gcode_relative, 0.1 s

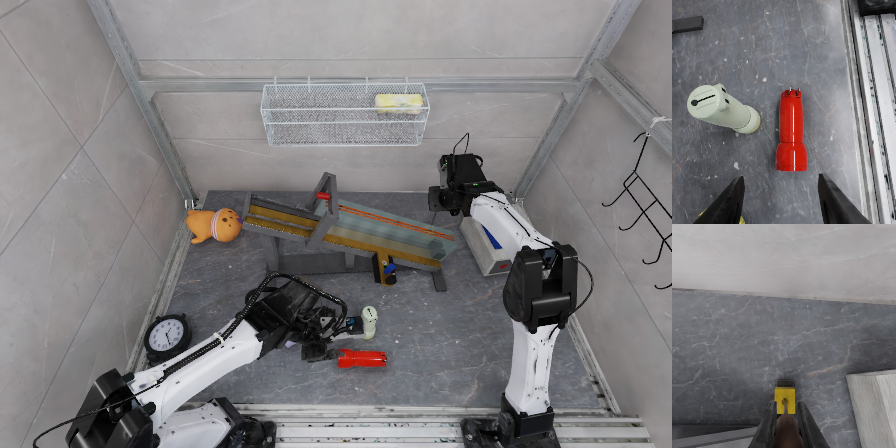R 568 -227 174, 67 3 -74, 5 -100 0, 17. L 172 63 135, 9 -62 -78, -99 0 -11, 56. Camera -114 72 896, 63 0 -77, -1 -100 0

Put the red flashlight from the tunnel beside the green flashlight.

T1 G91 G1 X0.0 Y0.0 Z0.0 A0.0 B0.0 C0.0 S0.0
T2 G91 G1 X0.0 Y0.0 Z0.0 A0.0 B0.0 C0.0 S56.1
